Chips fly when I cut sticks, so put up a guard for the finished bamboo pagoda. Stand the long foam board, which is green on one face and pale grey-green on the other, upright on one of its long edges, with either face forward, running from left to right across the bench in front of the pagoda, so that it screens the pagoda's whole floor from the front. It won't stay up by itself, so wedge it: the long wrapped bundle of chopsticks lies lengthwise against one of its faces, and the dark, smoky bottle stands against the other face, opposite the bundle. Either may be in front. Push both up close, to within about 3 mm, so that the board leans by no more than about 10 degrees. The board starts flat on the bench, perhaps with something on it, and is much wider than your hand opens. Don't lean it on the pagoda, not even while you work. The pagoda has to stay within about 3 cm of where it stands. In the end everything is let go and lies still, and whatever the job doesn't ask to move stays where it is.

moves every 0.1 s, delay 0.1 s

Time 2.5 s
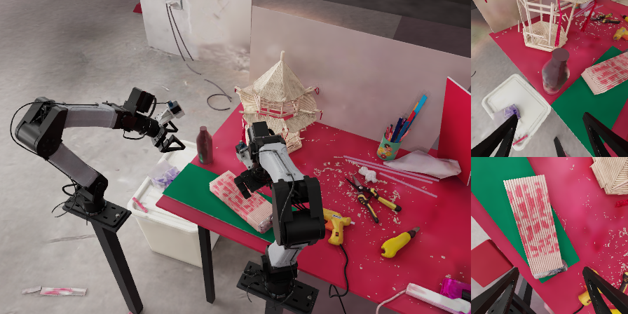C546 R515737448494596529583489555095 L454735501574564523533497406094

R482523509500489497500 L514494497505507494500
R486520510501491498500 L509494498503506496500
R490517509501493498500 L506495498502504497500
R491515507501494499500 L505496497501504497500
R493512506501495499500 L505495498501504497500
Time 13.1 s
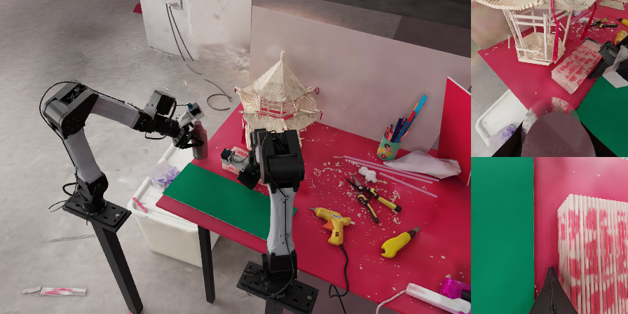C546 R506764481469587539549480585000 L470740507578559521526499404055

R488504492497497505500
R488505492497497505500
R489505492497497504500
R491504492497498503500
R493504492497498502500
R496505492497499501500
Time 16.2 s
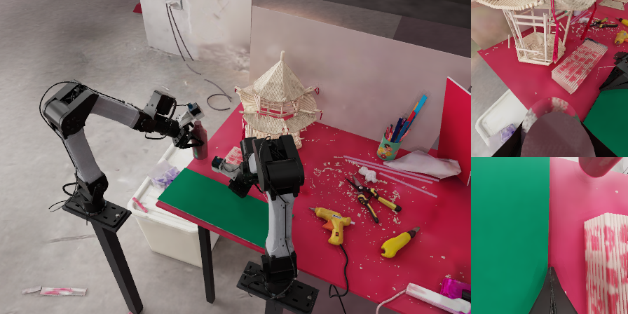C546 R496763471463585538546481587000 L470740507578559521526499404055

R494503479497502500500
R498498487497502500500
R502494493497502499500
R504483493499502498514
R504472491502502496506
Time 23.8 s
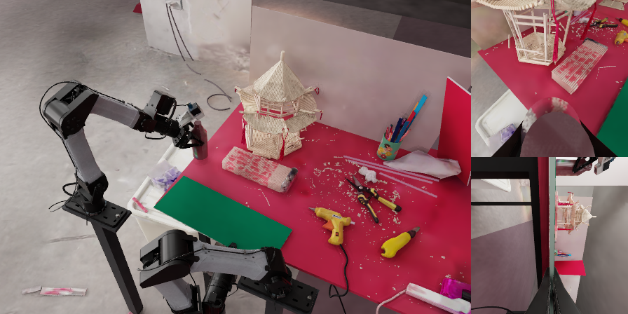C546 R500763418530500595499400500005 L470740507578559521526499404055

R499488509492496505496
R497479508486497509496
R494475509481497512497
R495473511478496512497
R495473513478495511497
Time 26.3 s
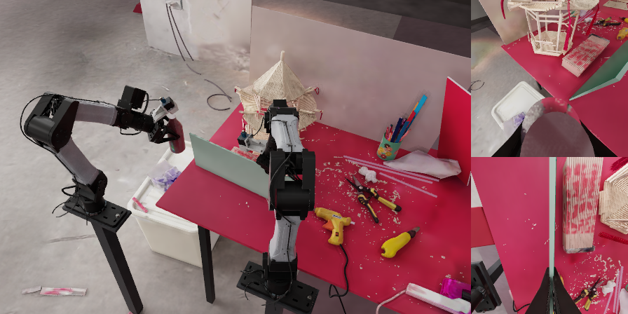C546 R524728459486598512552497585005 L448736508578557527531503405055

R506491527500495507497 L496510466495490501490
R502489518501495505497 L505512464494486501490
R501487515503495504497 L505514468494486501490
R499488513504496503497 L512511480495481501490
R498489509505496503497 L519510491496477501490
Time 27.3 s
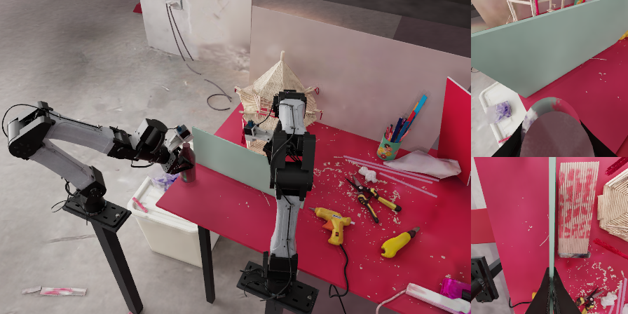C546 R527727467480598508550503587005 L464742480566564539550501414055

R499496505503499501497 L525488511504476494490
R500498502 L527492510504476495490
R500498501 L536498503503477497490
L524500502502483497490
L518500506503483497490
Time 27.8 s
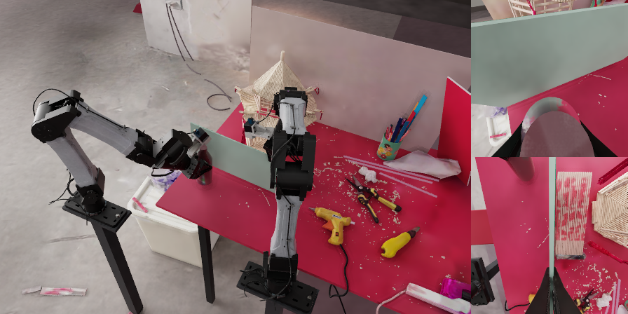C546 R527727468479597510549502587005 L479740477561561551564500423055

L515502508503483498490
L519504507504484500490
L516506503503487501490
L509507505503488502490
L503507507503489503490
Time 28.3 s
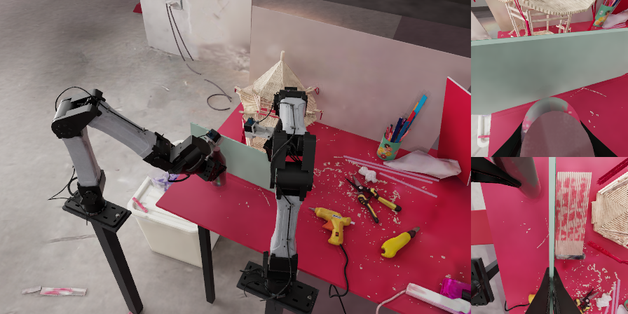C546 R527727468479597510549502587005 L488739476557559558572497431055

L501508507504490504490
L500508507504491504490
L500509506504492504490
L500509506504492504490
L500508506504492504490
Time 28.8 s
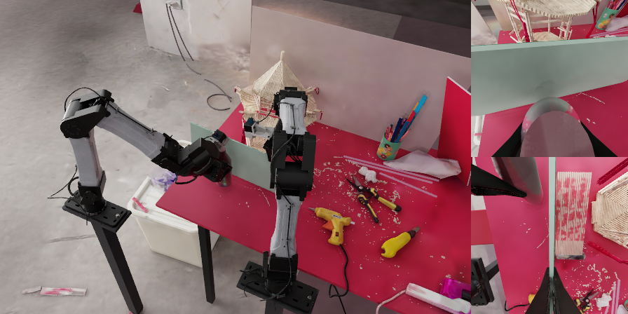C546 R527727468479597510549502587005 L491740476554559560576497435055

L499508506504493504490
L496508507504493504490
L493508507504494504490
L492508507504494505490
L493508507504495505490
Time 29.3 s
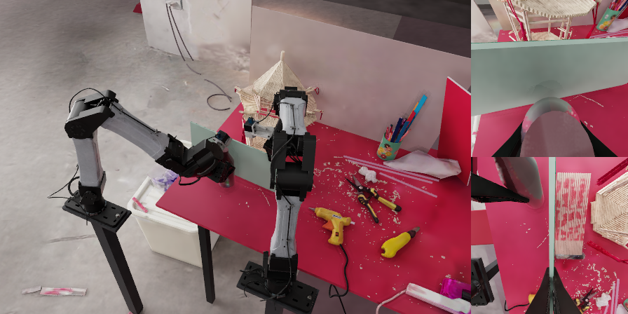C546 R527726468479597510549501587005 L493740476553559561577496436055

L493508507504495504490
L493507507504495504490
L494504505503496503490
L496501503502498501490
L499499502
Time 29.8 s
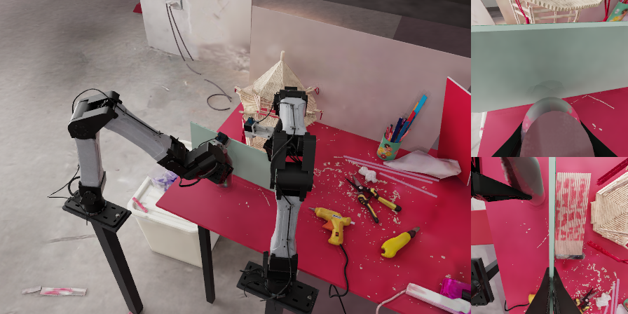C546 R527726468479597510549501587005 L491742477548559565580502439055

hold
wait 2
R502503501
R504505502499501498497
R508509504 L502500501
R511512505498501496497 L503502503
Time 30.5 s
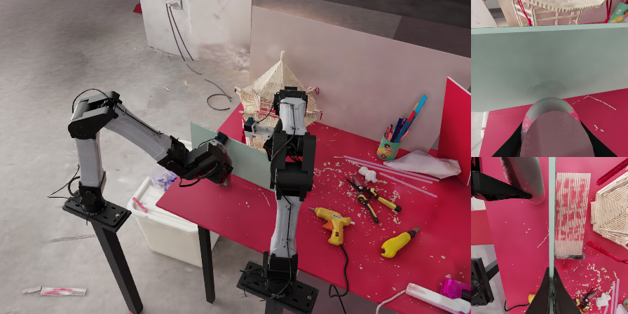C546 R527726468479597511549501587005 L491741477548558565580502440055

R512514506498501496497 L505504506
R510516506497501497497 L507507509
R508516505497500498514 L508508512
R506514504497500498505 L508506513
R505512503497500498500 L509503509
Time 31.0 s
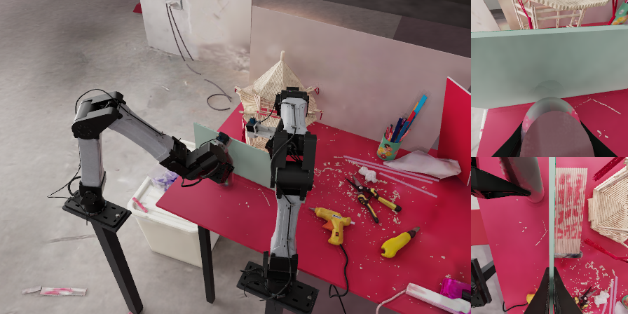C546 R529727470481597512550500587013 L492744481547558567581503441055

R505512502497500498500 L510501507
R505512502497500498505 L511501506499503500490
R505512502497500498505 L509501506
R504510501497500499500 L508502505
R503506500 L507503505
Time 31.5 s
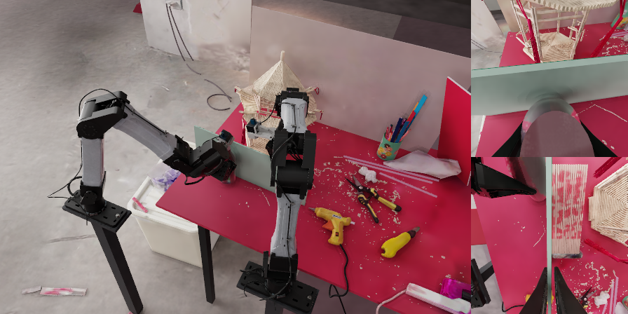C546 R530730470482598510550501587012 L494744483547557567580503441055

R502502500 L506504503
L505504503
L505504502
L505504502
L505504502
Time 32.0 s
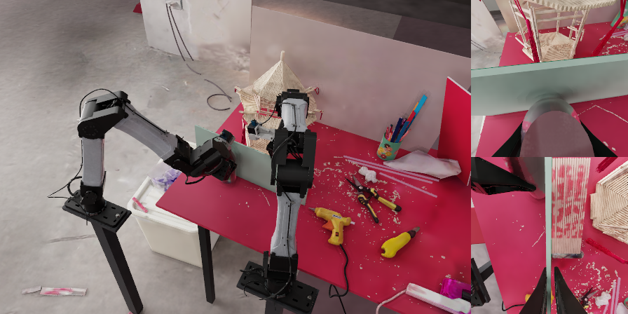C546 R530730470482598509550501587012 L494744483548557567580503440055

L505504502
L505504502
L504504502
L502503501
L501503499
L499503499
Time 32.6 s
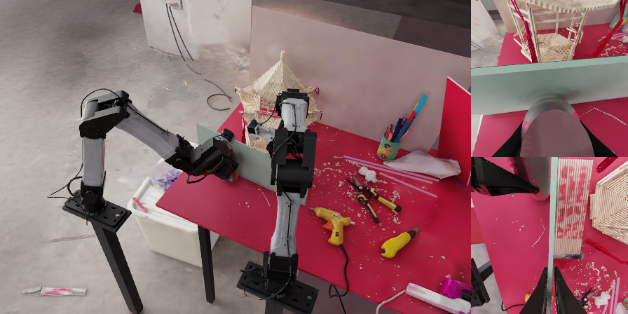C546 R530730470482598509550501587012 L496744484549557566580501439055

L499503498
L499503498
L499503498
L499503498
L499503498
L499503499
L499503499
L499503499499500501505
L499503499
L499503499
L498503499
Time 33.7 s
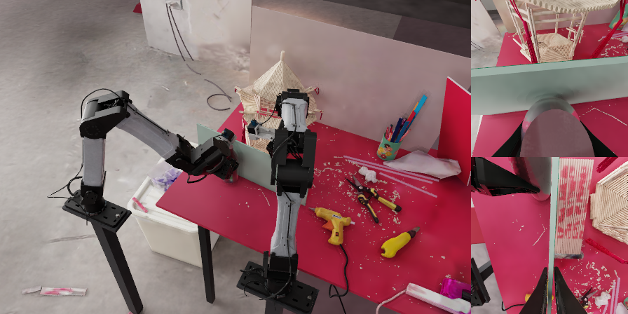C546 R530730470482598509550501587012 L496744484549557566579502439055

L498503499
R500500500500500500507 L498502499500500501514
R500500500500500500507 L498502499500500501511
L498502500500500501506
L497498501
L498496502
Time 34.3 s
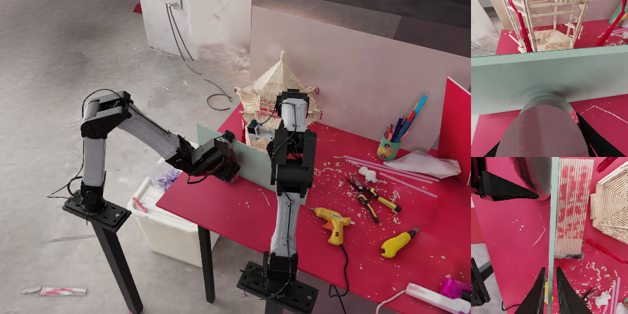C546 R530730470482598509550501587018 L496746484549559564579501438065

L498496502
R500498500500500500510 L495494497501499499511
R500496500500500500510 L493491493501499499511
R500486499501500500510 L486484482501499499509
R499477499501500500505 L479477474
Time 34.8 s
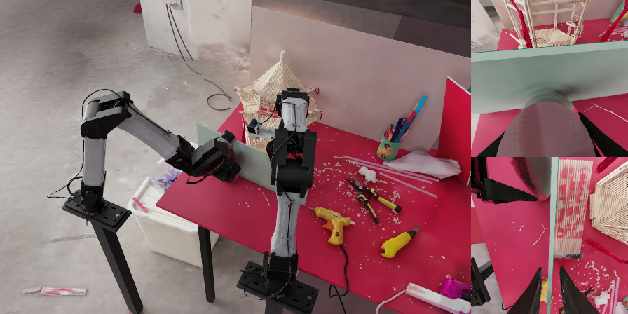C546 R530729470482598509550501587030 L495746482548560564579502438077

R499468493504500498511 L470468470501498498506
R498463486507500496509 L462465474501497499505
R497468479509500495519 L458469485502496500511
R498470479511500494515 L460476493502496502508
R498478480510500494508 L465485498502496503500
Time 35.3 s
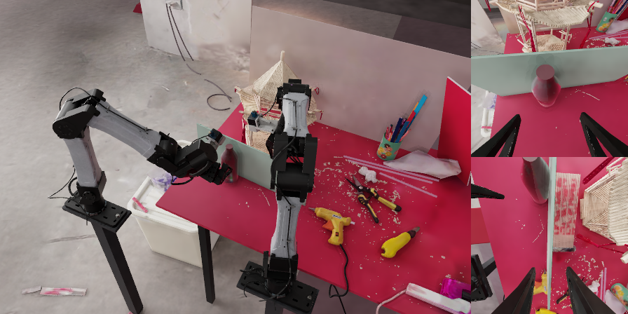C546 R531717467485597518550492586054 L485732471552558563578499437090

R498487486508500495500 L471490499502497503500
R499493490506501495500 L476492499502498503500
R499494494506501496500 L480493499
R499493496506501496506 L483493500
R499492496506501496506 L485494500
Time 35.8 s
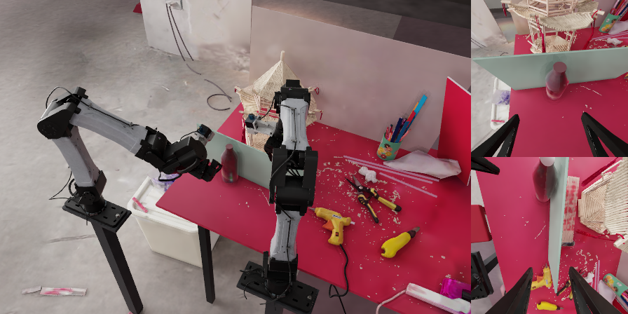C546 R530714463488597523549486586057 L479728471549559564579501439090

R499493496506501497500 L485494500
R499493495506501497500 L486493499
R499493495506501497500 L486493499
R499494497506501497500 L487494500
R499495498505501497500 L490496501
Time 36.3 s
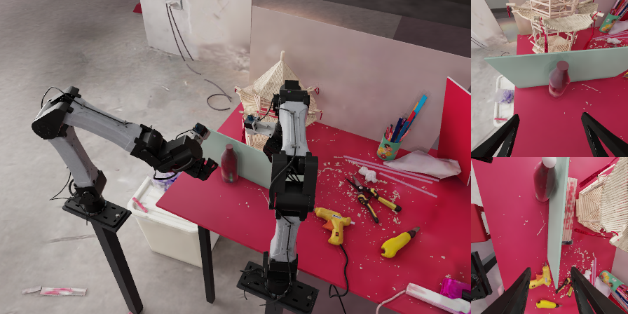C546 R530712461490596526548482586060 L476726470549559564579501439090

R500497499504501498500 L491498501
R500497500504501498500 L493499501
R500497500503501498500 L493498501
R500497500503501498500 L494498501
R500497500503501499500 L494498501
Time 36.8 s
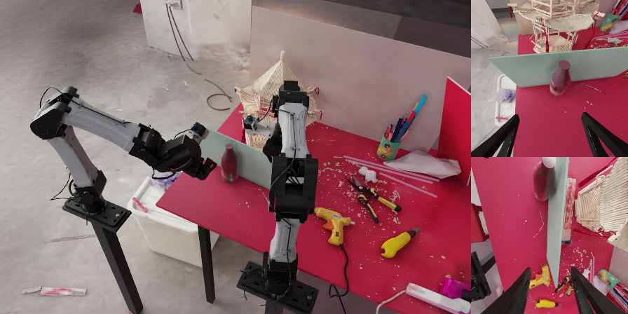C546 R530712461492596528548480585060 L475726470549559564579502439090

R500498500 L495498501
L497498501
hold
hold
hold
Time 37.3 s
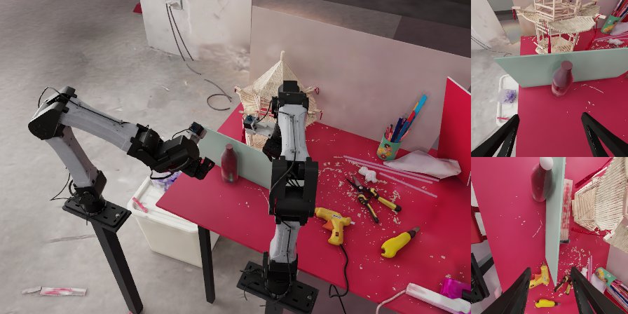C546 R530711461492595530549477584060 L474726470548558566580502440090

hold
hold
hold
hold
hold
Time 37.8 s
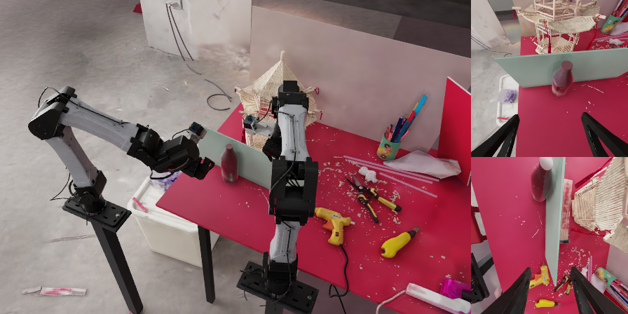C546 R530711461492595530549477584060 L474726470548558566580502440090

hold
hold
hold
hold
hold
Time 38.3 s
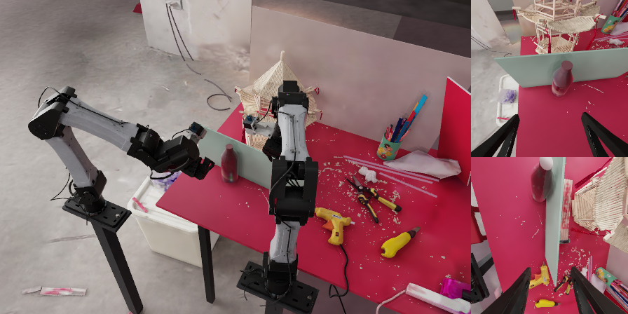C546 R530711461492595530549477584060 L473726470548558566580502440090

hold
hold
hold
hold
hold
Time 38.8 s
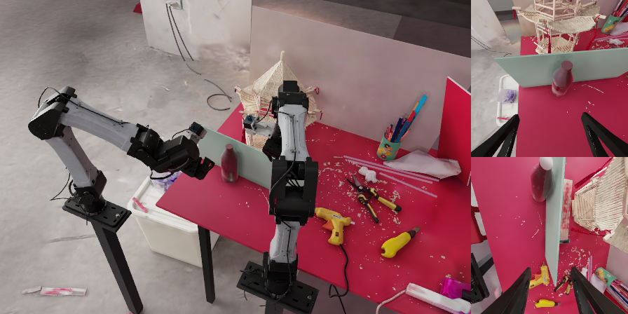C546 R530711461492595530549477584060 L473726470548558566580502440090

done
